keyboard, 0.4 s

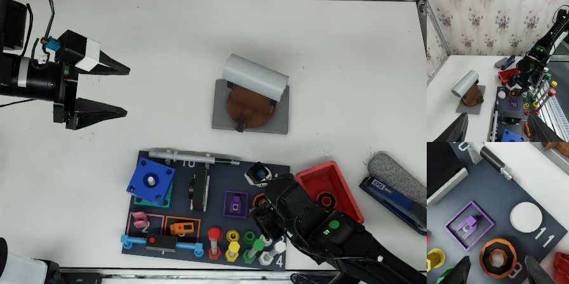R 119 935 204, -33 85 42, 78 -1 63, 59. L -135 602 301, 95 31 1, 2 -3 -100, 64. Camera 990, 1 94 34, 100 -1 0

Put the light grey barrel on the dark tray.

R> a1 r48 w19 i1 e1 l6 L> r1 w1 q1
